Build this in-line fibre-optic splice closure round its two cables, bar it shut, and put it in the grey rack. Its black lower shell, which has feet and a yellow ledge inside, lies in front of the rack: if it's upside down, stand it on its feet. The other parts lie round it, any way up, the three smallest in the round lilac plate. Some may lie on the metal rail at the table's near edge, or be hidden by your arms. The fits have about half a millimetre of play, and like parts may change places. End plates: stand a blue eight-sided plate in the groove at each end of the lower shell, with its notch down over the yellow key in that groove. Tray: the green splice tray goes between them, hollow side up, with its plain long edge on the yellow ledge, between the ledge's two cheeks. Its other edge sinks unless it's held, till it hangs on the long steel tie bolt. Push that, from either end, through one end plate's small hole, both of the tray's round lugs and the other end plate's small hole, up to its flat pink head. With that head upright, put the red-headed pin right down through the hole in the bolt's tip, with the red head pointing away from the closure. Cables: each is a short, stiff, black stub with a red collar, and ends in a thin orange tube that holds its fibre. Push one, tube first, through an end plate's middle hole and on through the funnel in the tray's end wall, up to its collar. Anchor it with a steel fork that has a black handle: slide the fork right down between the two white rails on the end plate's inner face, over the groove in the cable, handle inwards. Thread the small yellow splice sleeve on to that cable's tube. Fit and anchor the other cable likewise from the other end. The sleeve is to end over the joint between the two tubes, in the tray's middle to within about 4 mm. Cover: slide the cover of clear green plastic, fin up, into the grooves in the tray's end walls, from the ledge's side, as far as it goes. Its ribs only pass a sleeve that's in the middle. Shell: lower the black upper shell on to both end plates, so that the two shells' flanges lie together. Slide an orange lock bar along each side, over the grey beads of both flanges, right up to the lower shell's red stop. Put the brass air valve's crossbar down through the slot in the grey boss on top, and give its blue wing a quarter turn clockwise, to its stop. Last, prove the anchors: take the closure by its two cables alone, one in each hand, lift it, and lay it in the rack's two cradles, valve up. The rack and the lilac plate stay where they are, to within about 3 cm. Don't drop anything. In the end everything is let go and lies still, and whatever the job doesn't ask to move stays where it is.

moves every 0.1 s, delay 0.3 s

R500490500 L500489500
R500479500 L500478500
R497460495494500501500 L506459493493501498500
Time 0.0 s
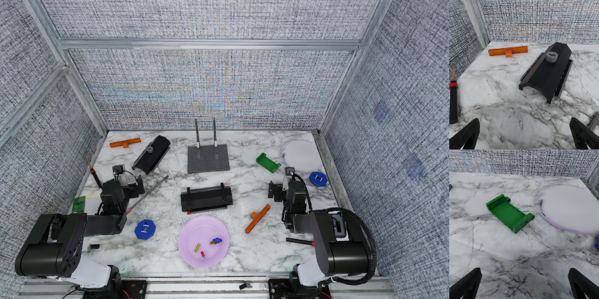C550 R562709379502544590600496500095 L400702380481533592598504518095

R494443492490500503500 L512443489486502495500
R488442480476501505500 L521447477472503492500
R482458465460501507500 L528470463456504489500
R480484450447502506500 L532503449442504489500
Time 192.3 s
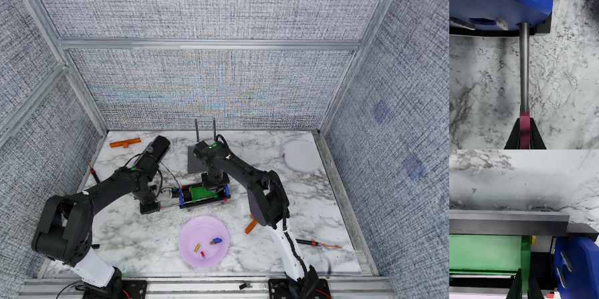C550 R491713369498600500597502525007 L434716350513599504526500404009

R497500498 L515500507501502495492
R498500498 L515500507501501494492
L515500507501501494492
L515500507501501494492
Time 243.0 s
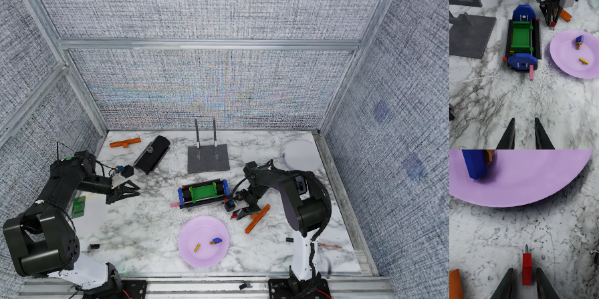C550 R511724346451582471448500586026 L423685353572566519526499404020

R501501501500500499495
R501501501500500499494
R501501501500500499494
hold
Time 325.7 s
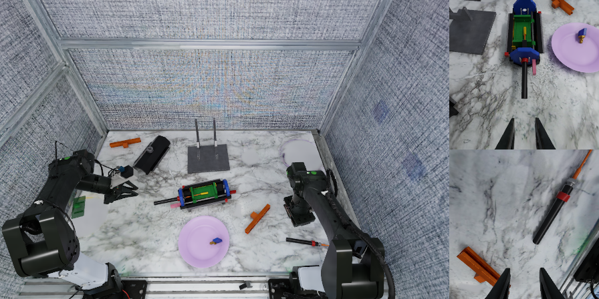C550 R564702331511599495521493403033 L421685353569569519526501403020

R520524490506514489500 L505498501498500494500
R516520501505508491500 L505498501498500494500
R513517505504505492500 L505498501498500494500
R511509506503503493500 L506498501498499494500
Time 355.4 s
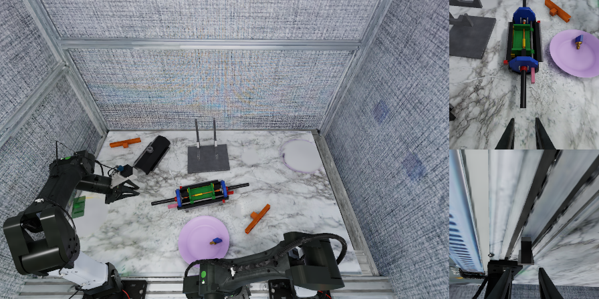C550 R517716284537592512471499596031 L423684353573566519526499403021

R495515498
R495512497
R495507497
R496504497
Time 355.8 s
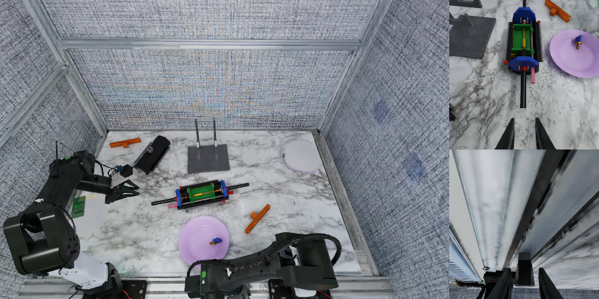C550 R517721285538592512472499596031 L423684353573566519526499403021

R497502497
R498502497
R498501497
R499501497
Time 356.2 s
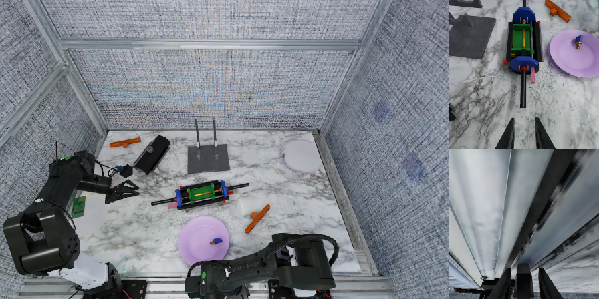C550 R517723285537592512472499596031 L423684353573566519526499403021

R499501497
R499501497
R499501497
R499501497
R499501498
hold
R499501499499500500469
R500500499499500500469
R500500499499500500488
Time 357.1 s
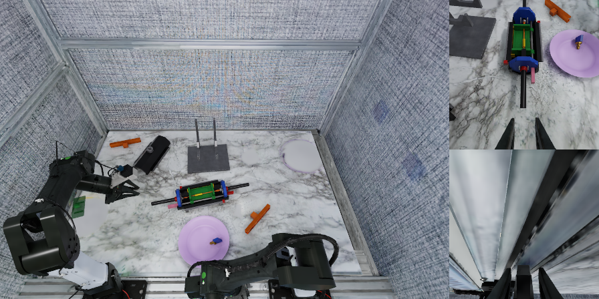C550 R516723285536593512472499596031 L423684353573566519526499403021

R500500499499500500490
R500500499500499500490
R500500499500499500490
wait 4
R500489500
R500477500
R489466513497505502490
R477455527494510505490
R464454544491514509490
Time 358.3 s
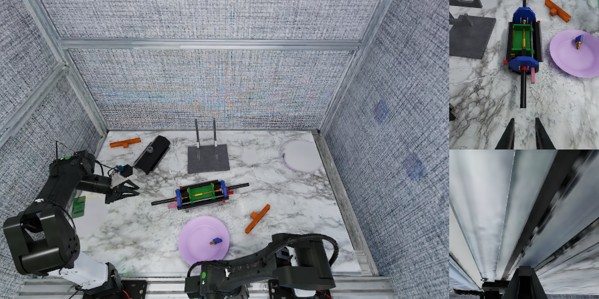C550 R516723285537592511472499596011 L423684353573566519526499403021

R460458552490512510490
R476462557488508512490
R493465558487504515490
R496467561489499518490
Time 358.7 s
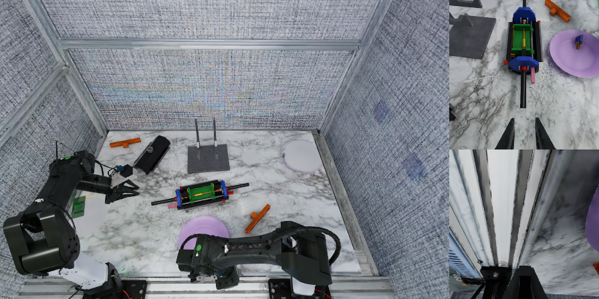C550 R506712295529596502485502599011 L423684353573566519526499403021

R485465562492495522490
R470466563497489525490
R464472564499486525490
R465480565501484522490
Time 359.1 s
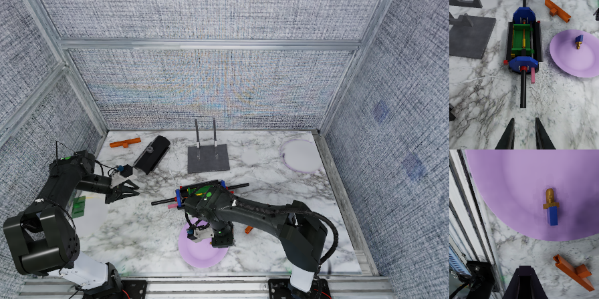C550 R502703318513599490497511599011 L423684353573566519526499403021

R466482567503484522490
R469484566505485520490
R471485563505486518490
R478491555504491513490
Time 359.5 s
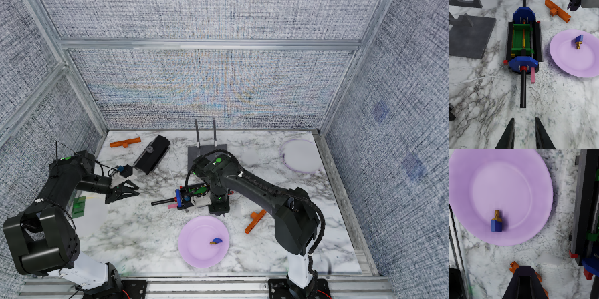C550 R493696340491599491487508599011 L423684353573566519526499403021

R484496548502496509490
R496505529499498505490
R505510515499499503490
R508510503498499502490
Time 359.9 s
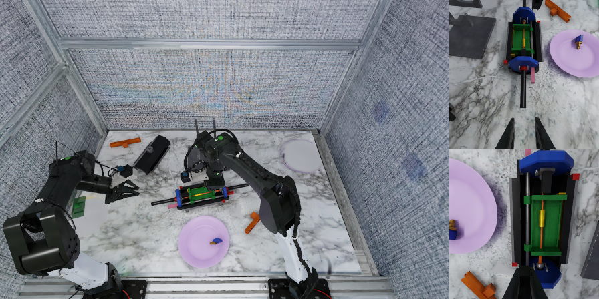C550 R485693363477597495477499597011 L423684353573566519526499403021

R506508502499498503490
R499497504502499505490
R496490505504499506490
R494487504504499506490
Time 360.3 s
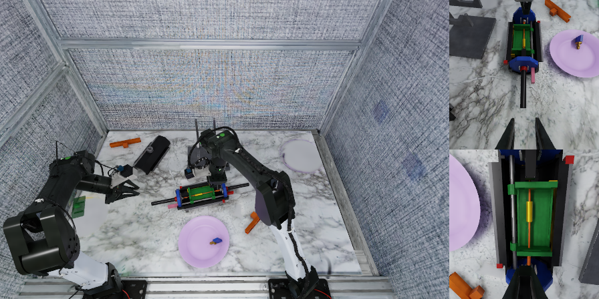C550 R487700368478597492477503597011 L423684353573566519526499403021

R494485504504499506490
R494484503504500506490
R495484503503500506490
R495484503503500506490
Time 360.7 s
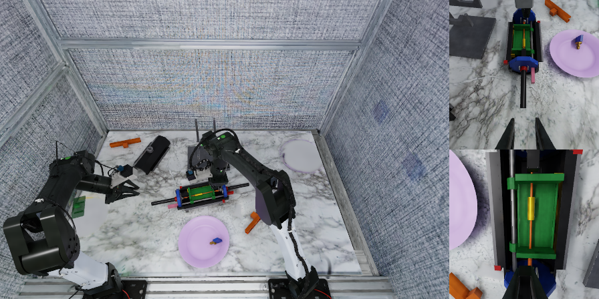C550 R488702368479597491476504597011 L423684353573566519526499403021

R495483502503500506490
R495483503503500506490
R495483503503500506490
R495483503503500505490
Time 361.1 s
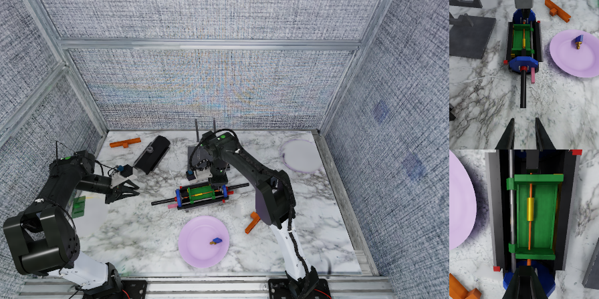C550 R488702368478597491476503597011 L423684353573566519526499403021

R495483503503500505490
R495483503503500505490
R495483503503500505490
R495483503503500505490
R496484503503500505490
R497486502503500504490
R498489501502500503490
R499492501502500502490
R499494502
R499494502
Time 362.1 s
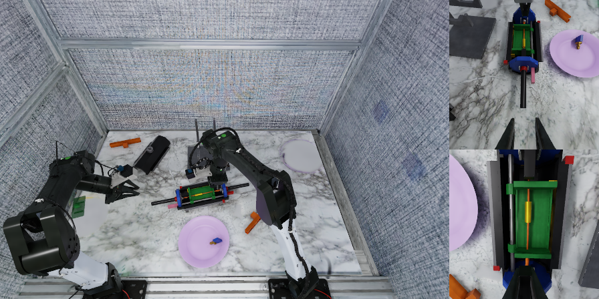C550 R487700368476597492476502597011 L423684353573566519526499403021

R499494502
R499494502
R499494502
R499495502
R499495501
R499495501
R499495501
R499495501
R499495501
R499495501
R499496501
R499497501
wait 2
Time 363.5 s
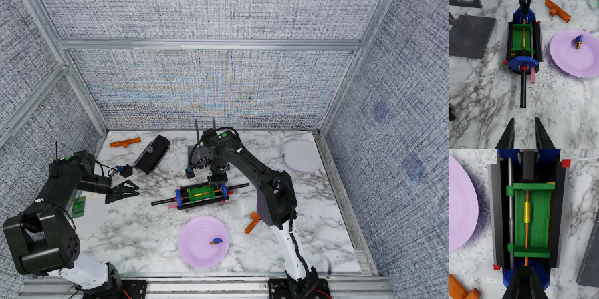C550 R487699368475597493476501597012 L423684353573566519526499403021

hold
R503503502
R506506503
R510508503
R512511502
R511513502
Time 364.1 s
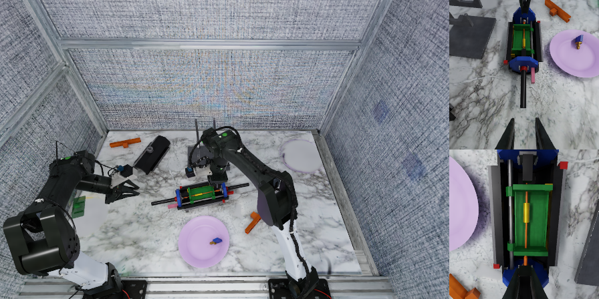C550 R487698369474596494476499597012 L423684353573566519526499403021

R509514501
R506515500
R503514499
R501510499
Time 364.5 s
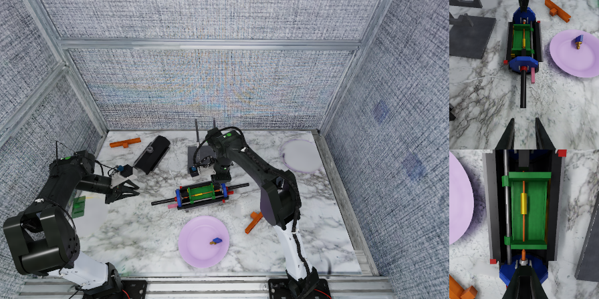C550 R490700370474596495477499597012 L423684353573566519526499403021

R501508498
R501506497
R502506497
R502506497
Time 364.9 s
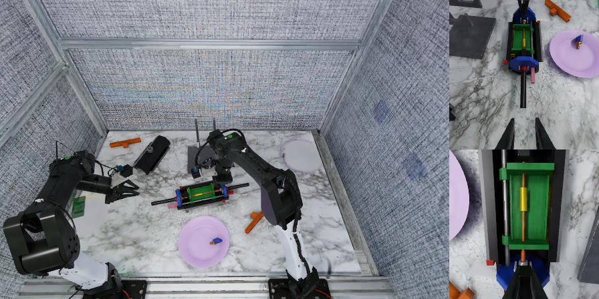C550 R491702371473596495476499597012 L423684353573566519526499403021

R502505497
R502505497
R502505497
R502506496
R502506497
R502505497
R501504497
R501504497
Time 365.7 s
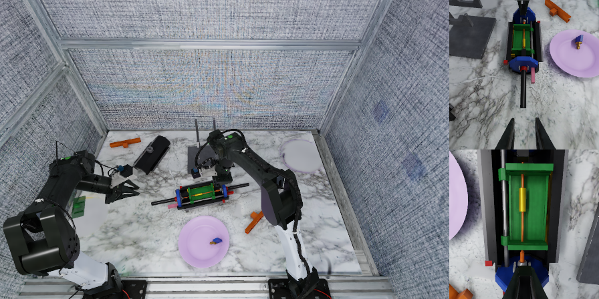C550 R491702371473596495476498597012 L423684353573566519526499403021

R501504497
R501504497
R501504497
R501504498
R501503498
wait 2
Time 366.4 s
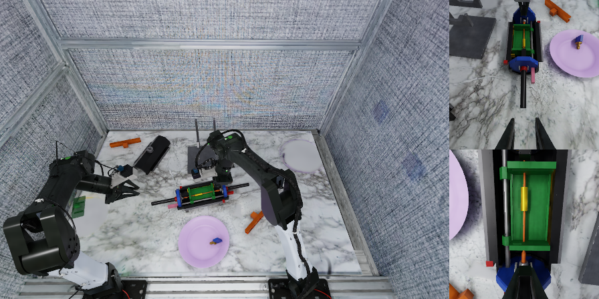C550 R491703370474596494476499597012 L423684353573566519526499403021

hold
hold
hold
R500500500499500501490
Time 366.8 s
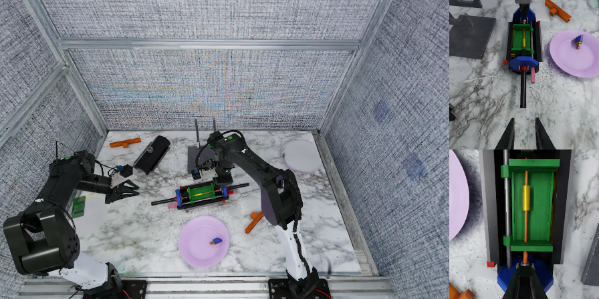C550 R492704370474596494476500597012 L423684353573566519526499403021

hold
hold
hold
hold
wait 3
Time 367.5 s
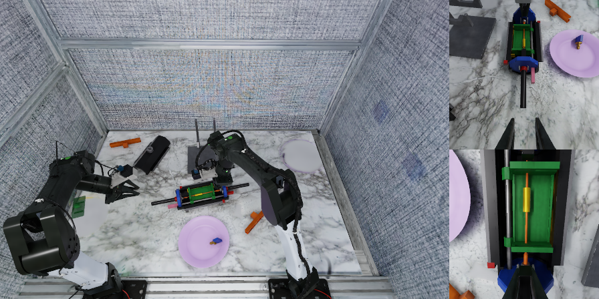C550 R491704370473596493476500597012 L423684353573566519526499403021

hold
R500503500500500501509
R500505500
R500507500
R500507501
R499506501
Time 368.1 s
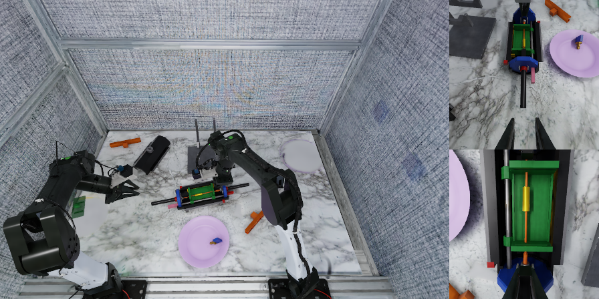C550 R492704370473596493476500597012 L423684353573566519526499403021

R499507502
R500507502
R500508501
R501509500
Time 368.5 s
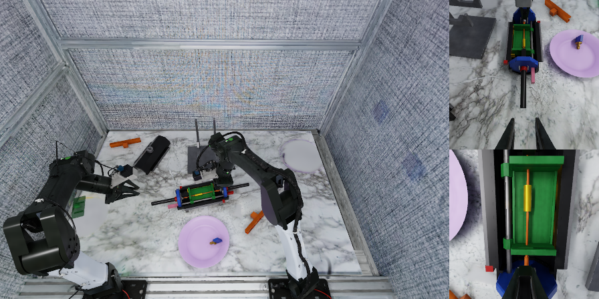C550 R492706370472596493476501597012 L423684353573566519526499403021

R501511500
R501513500
R501515500
R501515500
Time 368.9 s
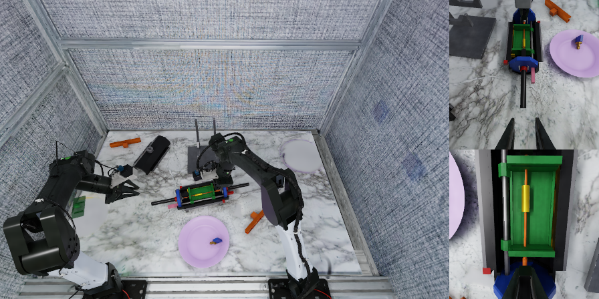C550 R491706370471596494476499597012 L423684353573566519526499403021

R501515499
R501515499498500497500
R501515499498500497500
R501515499498500497500
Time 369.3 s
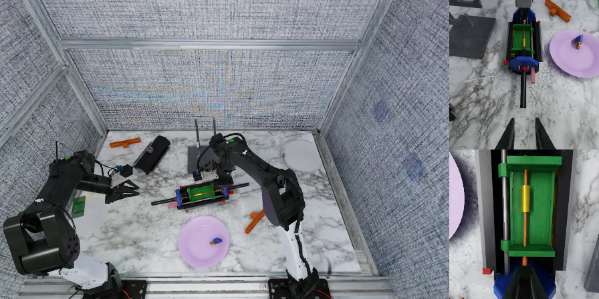C550 R491706370471595494476499597012 L423684353573566519526499403021

R501515499
R501515499
R502514499
R502515499498500497500
R502515499498500497500
R502514499498500497500
R502514499498500497500
R502514499498500497500
R501513500
R501512500499500498500
R501511500
R501510501
R501510500
R501510500
R501510500
R501510500
R501510500
R501510500
R502509501
R502509501
R501509500
R501509500
R501509500
R502509501
R502509501
R501506500
R501502499500500500500
R501500500499500499500
R501498500
R501498500
R500498501
R500498501
R500498501
R500498501
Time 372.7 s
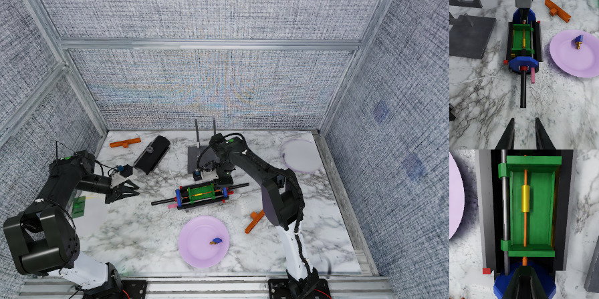C550 R491706370471595494476499597012 L423684353573566519526499403021

R500498501
R500498501
R500498501
R500498501
R500498501
